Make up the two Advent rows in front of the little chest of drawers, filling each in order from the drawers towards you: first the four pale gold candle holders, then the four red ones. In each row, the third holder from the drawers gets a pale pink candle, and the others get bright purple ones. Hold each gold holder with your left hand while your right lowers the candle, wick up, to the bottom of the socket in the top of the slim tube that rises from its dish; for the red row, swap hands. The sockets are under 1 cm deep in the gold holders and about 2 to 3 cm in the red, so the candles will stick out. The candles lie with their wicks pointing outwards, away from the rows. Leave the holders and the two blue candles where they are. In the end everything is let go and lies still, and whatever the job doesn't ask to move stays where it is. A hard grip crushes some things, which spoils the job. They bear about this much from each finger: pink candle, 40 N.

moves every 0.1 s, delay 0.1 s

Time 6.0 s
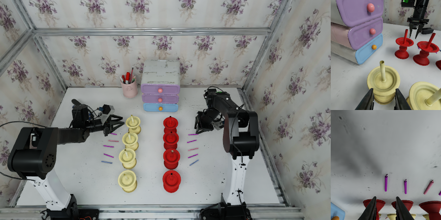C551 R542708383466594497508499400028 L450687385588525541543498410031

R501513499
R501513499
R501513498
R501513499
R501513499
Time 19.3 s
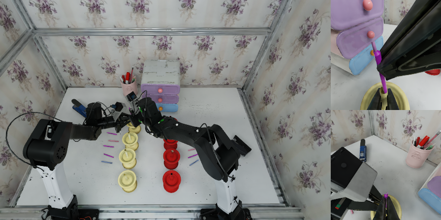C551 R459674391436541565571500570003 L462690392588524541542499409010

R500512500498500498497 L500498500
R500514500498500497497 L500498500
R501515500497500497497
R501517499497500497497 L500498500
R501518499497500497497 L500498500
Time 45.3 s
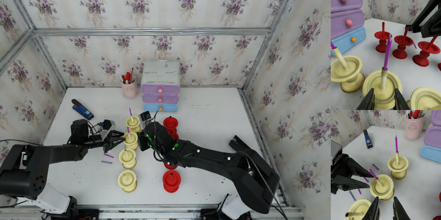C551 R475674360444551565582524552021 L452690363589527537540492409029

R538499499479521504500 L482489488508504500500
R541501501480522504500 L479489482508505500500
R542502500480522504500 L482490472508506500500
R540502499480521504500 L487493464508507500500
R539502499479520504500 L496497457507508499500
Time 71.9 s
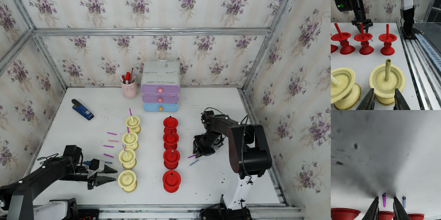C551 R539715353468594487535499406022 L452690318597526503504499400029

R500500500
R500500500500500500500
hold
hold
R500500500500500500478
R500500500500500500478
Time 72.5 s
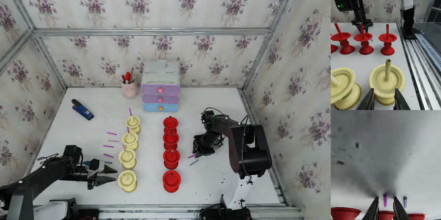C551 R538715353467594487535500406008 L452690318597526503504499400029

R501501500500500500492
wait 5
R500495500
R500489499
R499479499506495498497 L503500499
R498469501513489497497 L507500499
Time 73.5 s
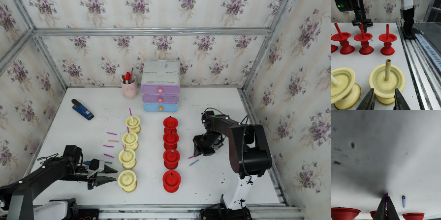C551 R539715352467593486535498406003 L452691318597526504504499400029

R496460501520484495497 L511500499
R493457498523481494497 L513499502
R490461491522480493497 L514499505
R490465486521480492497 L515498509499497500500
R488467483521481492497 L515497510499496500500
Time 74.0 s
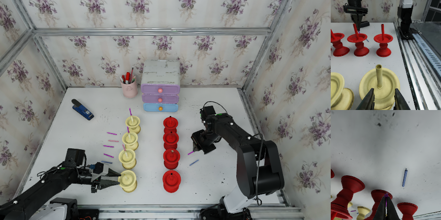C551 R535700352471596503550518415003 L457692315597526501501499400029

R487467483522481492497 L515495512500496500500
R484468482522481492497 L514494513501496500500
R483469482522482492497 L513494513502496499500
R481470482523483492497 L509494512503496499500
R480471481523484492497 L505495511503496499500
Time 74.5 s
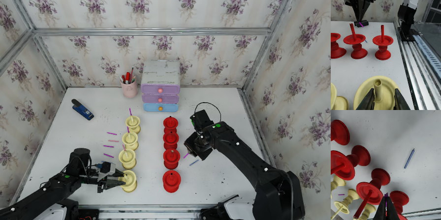C551 R527688343474595520571533437003 L462692315596527501502496400029

R488480490518490494497 L502495510503496499500
R487480491518491494497 L501496507503498499500
R485480489519491494497 L501497505
R486482491517493496497 L501496505
R484479489519493497497 L501497504
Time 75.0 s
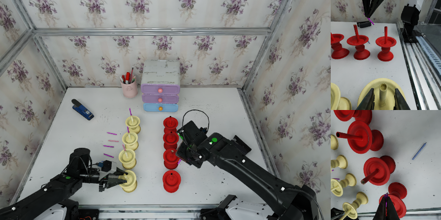C551 R517680333474591534586537465003 L463691317596526504504497400029

R483477490520493497497 L500498503
R484481492518494498497 L500498502
R481478491519493499497
R479474492522493499497
R480475494519494501497
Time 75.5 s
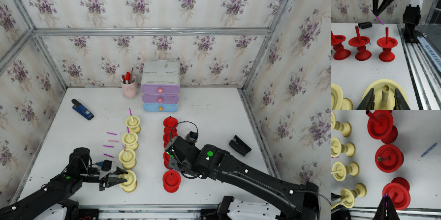C551 R511677327475587543591536481003 L463691318596526504505498400029

R477472493521494502497 L500499501500500500477
R473470494523493502497 L500499501500500500477
R475472495520494503497 L501499501500500500489
R471472494520493504497
R468471493522493504497
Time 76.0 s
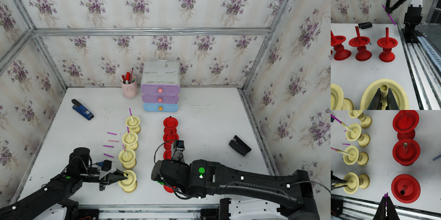C551 R503673319471580553595532503003 L463691318597526504505499400010

R471473494519494505497
R467473492520492505497
R466472492522491505497
R459472488525487504497 L500500500
R455474485525484504497 L500501500
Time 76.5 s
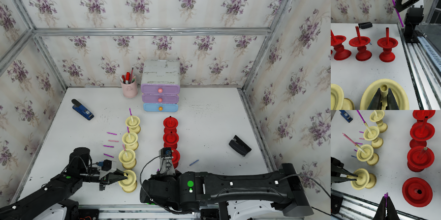C551 R491671312465569564594524526003 L463691318596526504505498400010

R455476489525485504497
R456478491525485505497
R466481495520489505497
R471486499519490505497
R474489501518491504497
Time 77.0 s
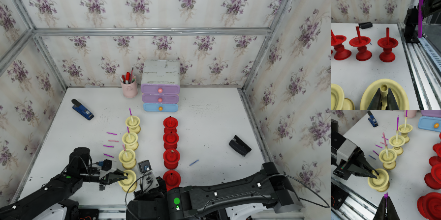C551 R479669308453555569587514548003 L463691318596526505505498400010

R474492500517490504497
R478490499514492504497
R481489500512493505497
R484488502511494506497
R486491503510495506497
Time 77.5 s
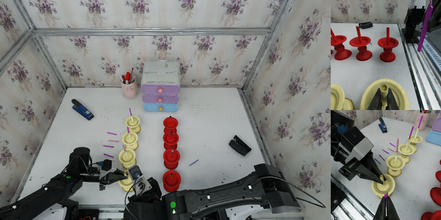C551 R473672308447548570581504559003 L463691318596526505505499400010

R487492504510496505497
R487491503509496506497
R488491504509496506497
R490490505508497506497
R491488504506498506497
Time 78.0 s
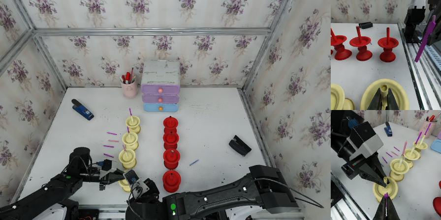C551 R470674308442542570576496565003 L463691318596526505505499400009

R492487502504499507497
R494487501502500507497
R495489501501500506497
R496490501501501506497
R496489501501501506497
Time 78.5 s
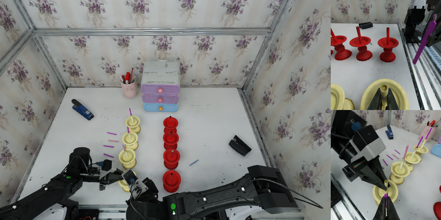C551 R469674308441540570575496566003 L463691318596526505505499400009

R496491501501501505497
R498493501501501504497
R499495501501501503497
R501497501
R501498501
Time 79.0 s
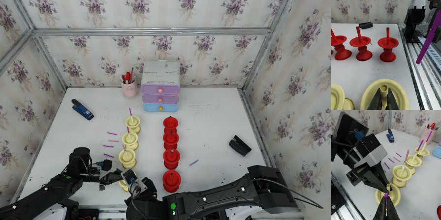C551 R468671309439537570575499566003 L463691318596526505505499400009

hold
hold
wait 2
R498498504
R495497509 L500500500
R491496514
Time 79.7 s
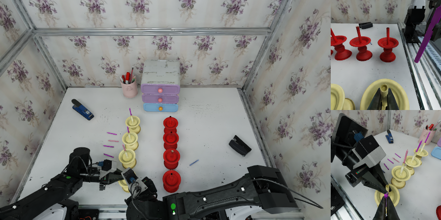C551 R468671310440536571576498565003 L463691318596526505505499400009

R487496515
R486497508499497500497
R484496505498496501497
R483494504498496502497
R483494506498497503497
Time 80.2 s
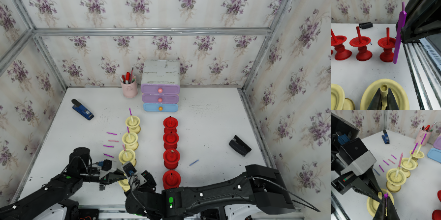C551 R468672315442537573577496563003 L463691318596526505505499400009

R484495505498497503497
R485497502498496502497
R486499501498496502497
R486500501498496503497
R487500501498497503497
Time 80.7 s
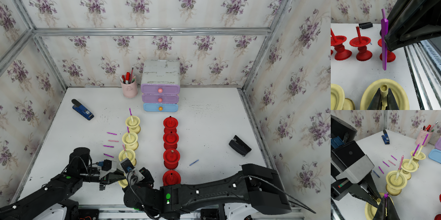C551 R466673318442537572577496564003 L463691318596526505505499400009

R489499500498497503497
R491499498498497502497
R492499498498497501497
R492500498498497501497
R492500498498497501497
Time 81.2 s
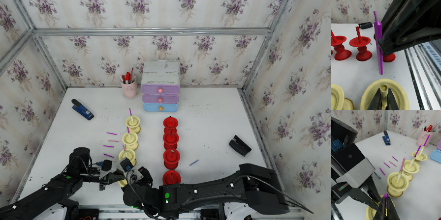C551 R464673319441536572577497564003 L463691318597526505505499400009

R493499498
R495497498
R496495499
R498496500
R499498500
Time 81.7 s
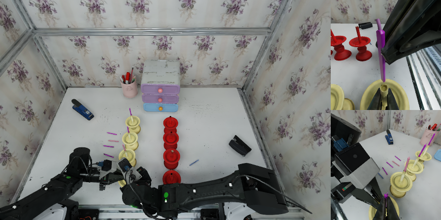C551 R463673318439537570575499566003 L463691318597526504505499400009

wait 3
R501501500498502503497
R502501500495503505497
R502501500495503505497
R502502500496502504497
R502503500497502502497
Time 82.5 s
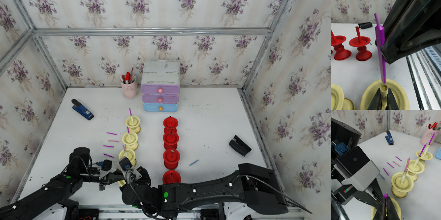C551 R462673318439537570576503565003 L463691318597526504505499400009

R502505500
R502506500498501500497
R501507500
R501509500499501498497
R501509500
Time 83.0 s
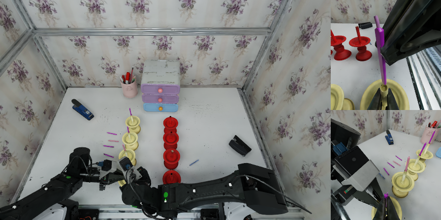C551 R462673318439537570576504565003 L463691318597526504505499400009

R501509500
R501508500
R501508500499501499497
R502509500
R502509500499501498497
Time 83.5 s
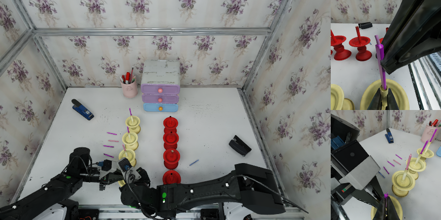C551 R462675318440538570576503565003 L463691318597526504505499400009

R502509500
R502509500499501498497
R502509500
R502510500499501498497
R502511500499501497497
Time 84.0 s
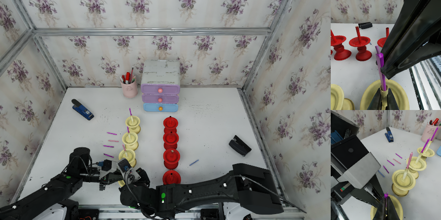C551 R461676318440539570576502565003 L463691318597526504505499400009

R503513500499501496497
R500500500500500500497
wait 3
R500500500500500500520
R500500500500500500520
R500501500500500500515
hold
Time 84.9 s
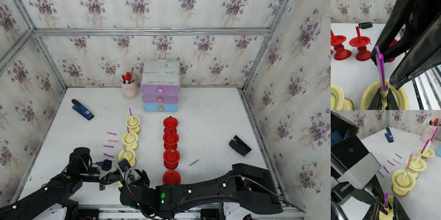C551 R461676318440539570576502564021 L463691318596526504505498400009

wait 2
R504499496
R507498492 L500499500
R514495485 L500497500500500500521
R521491481 L500496500500500500521
R529489488501500500508 L497492500500500500513
R536492501501499500508 L493488500
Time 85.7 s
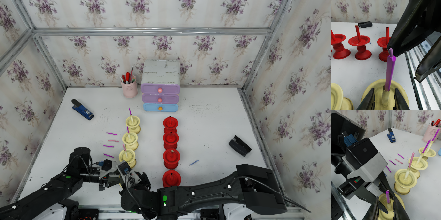C551 R462673314438538568575504566023 L463691318596526504505497400029

R540500516502498498500 L487487499
R538504523502496497500 L481490497
R534505527503494498500 L478496492
R530505526503491499500 L477498488500504499500
R527504525502489500500 L481501485499505498500
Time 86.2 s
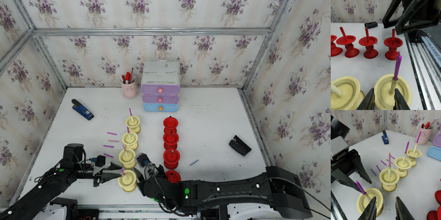C551 R479672324437536568574503567029 L455687322595529509510500400029

R525503525502488500500 L485501482500506497500
R514502513502488500500 L492498482501506496500
R513504511502487500500 L493492487497500496500
R515506514502487500500 L493488492492493496500
R514506512502489500500 L494488496490492496500
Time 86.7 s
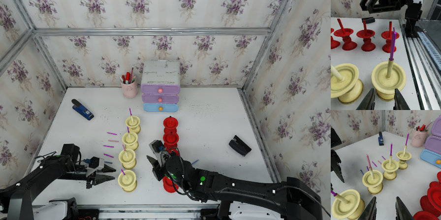C551 R487672334433535565570503571029 L450690319595530506508496400029

R515504514502489501500 L494489500487490497500
R513504514502487502500 L493492504482488497500
R513504512502488502500 L494492505484489497500
R514505514502488502500 L494494508483488498500
R512506514502486501500 L493495510482487499500
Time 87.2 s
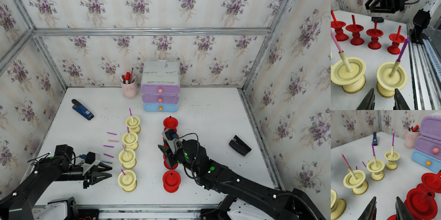C551 R497673347429533562567503574029 L448687321594531515522482404029

R510507511502487501500 L493496510485488500500
R512508514502488501500 L492497514484487500500
R511505515503486502500 L492498516483485500500
R508504511503487502500 L493498514485487500500
R510501516504488502500 L492497517485486501500
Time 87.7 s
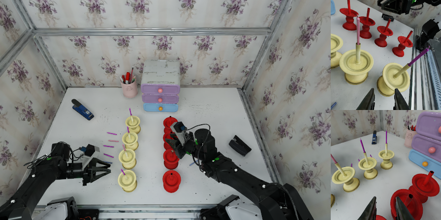C551 R506678357426534558563504578029 L445686325591535522535465413029

R509495519506487504500 L492498519484485501500
R505493515506488504500 L493498517487487501500
R509496519505489503500 L493498518486486501500
R509497519506487503500 L492498521484485501500
R505496515505488503500 L493497518488488501500
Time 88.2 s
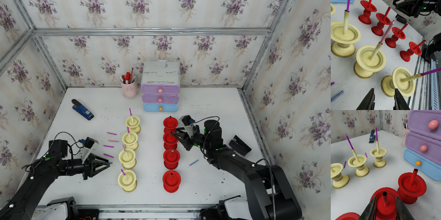C551 R512680367421532553557505582029 L443687331586541530549450428029

R509500517505489502500 L493498520487486501500
R508502517505488502500 L493500521485485501500
R509507523504488503500 L492500525482483502500
R512511525503489503500 L491499529481481502500
R505515518503488503500 L490500530481480502500
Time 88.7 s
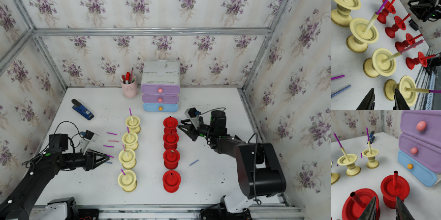C551 R518683379417529547550504586029 L441687338579550535561439449029

R499516514504487503500 L490501529481480502500
R495511504504489502500 L490502529481480502500
R495504497503492502500 L490502530481480503500
R496497493502494502500 L490502530481479503500
R497496494502496502500 L490503529481479503500
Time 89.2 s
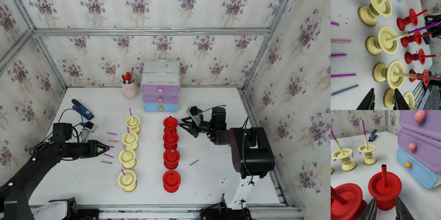C551 R520689385413527541543502590029 L438687348570562537571432481029

R498498495501496501500 L490503528480479503500
R498499495500497501500 L490505526480479503500
R499500496 L490506525479479503500
R499500497 L490507523479479502500
R500501498 L490507522478479502500
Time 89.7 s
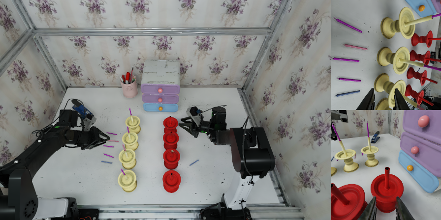C551 R519688384411525539540501592029 L435688360559573536573434514029

R500501498 L491508521478480503500
L492508520478480503500
L492509518477480503500
L491510516477479503500
L491511515477480503500
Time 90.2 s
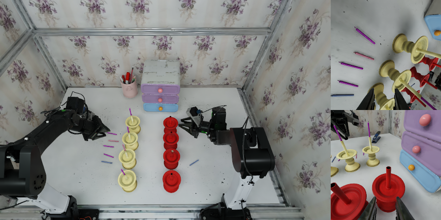C551 R519688384411525538539502592029 L433690371549582529568443546029

L492512513476480503500
L493513512476480503500
L493514510476480503500
L493514508475480503500
L493514506475480503500
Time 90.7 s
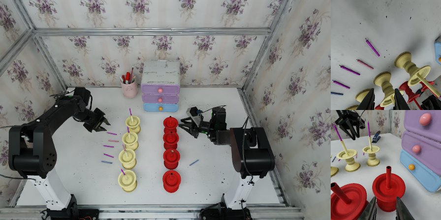C551 R519689383411525538539502592029 L431693380542589518555459573029

L494515504475480503500
L496512497480485503500
L497512494481487503500
L497512493482488503500
L497512496483488503500
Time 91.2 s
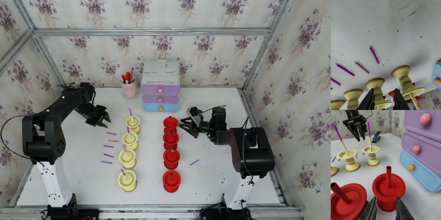C551 R519689383411525538539502592029 L430697386539592506539478590029

L497512494485491502500
L497512491485491502500
L497511491485490502500
L497512491484489503500
L497512491485490503500
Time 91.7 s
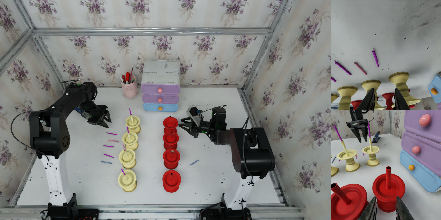C551 R519688383411525538539502592029 L430700387538593499529489595029

L498510490487493503500
L498507489490496502500
L498505490492498502500
L498504490494499502500
L498505491494499502500
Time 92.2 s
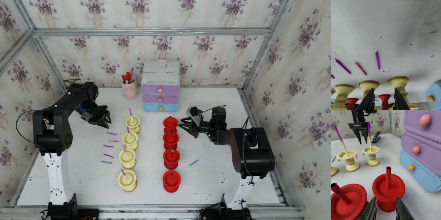C551 R519688383411525538539502592029 L430701387537593495523496597029

L498505491494499502500
L499505492495499501500
L499503494496500501500
L500501497
hold
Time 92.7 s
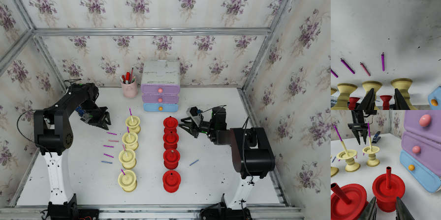C551 R519688383411525538539502592029 L429702385536593491523501597029

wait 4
L499503500
L498506500
L498507500
L497509500
L497512499501500501500
L497513498
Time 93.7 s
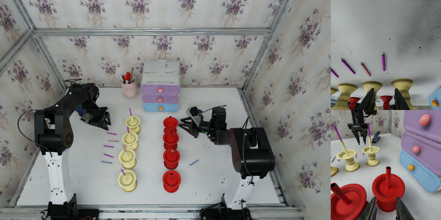C551 R519688384411525538540502592029 L429703385536593491523501597029

L496513498
L496511501
L496509501
L495510500
L495511500
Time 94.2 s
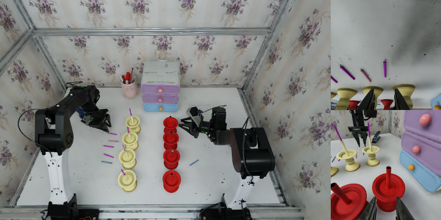C551 R519688383411525538540502592029 L429706385535593490523501597029

L494511500
L493512500
L493513499
L493513499
L500500500
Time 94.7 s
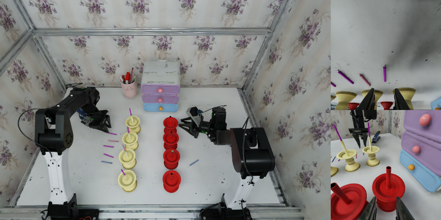C551 R519688383411525538540502592029 L428708385535593491523501597029

L500500500
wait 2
L499501500
L499503500
L499505500
L499507500
L500509499
L499510498
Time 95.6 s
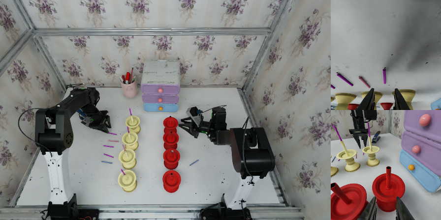C551 R519688383411525538540502592029 L428709385535593491522501597029

L499511498
L499510499
L499511499
L499512499
L499512498
